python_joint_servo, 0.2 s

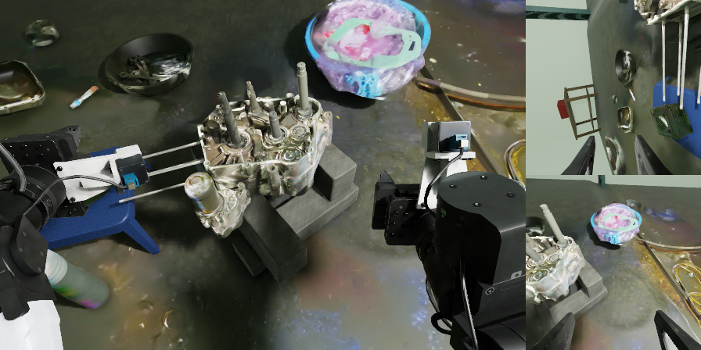R joints 19 42 60 -42 18 5, 257 -159 351, 92 -2 -38, -1 -100 4, 78. L joints 34 55 76 -45 26 103, 274 285 403, 92 10 -37, -37 -1 -93, 40. Camera -15 -7 738, 58 10 -81, 6 -99 -8
right.servo_j([0.323, 0.734, 1.047, -0.728, 0.321, 0.088])
right.gripper.move(0.078)
left.servo_j([0.600, 0.955, 1.321, -0.789, 0.462, 1.792])
left.gripper.move(0.040)

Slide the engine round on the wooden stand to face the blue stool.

right.servo_j([0.105, 0.795, 1.159, -0.906, 0.043, -0.052])
